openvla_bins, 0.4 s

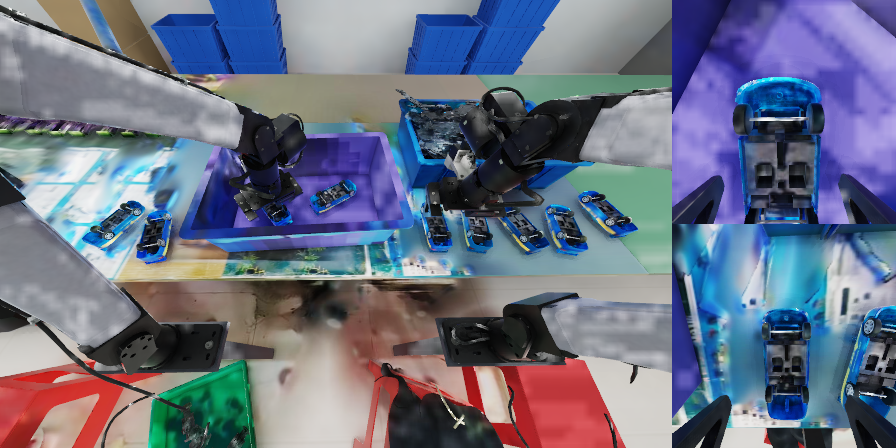R 249 -28 457, 0 32 95, 100 2 0, 92. L -163 -46 529, -16 37 92, 79 -50 34, 92. Camera 458, 1 -55 -84

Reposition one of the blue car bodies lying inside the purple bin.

128 128 128 128 128 128 255 128 128 128 128 128 128 144
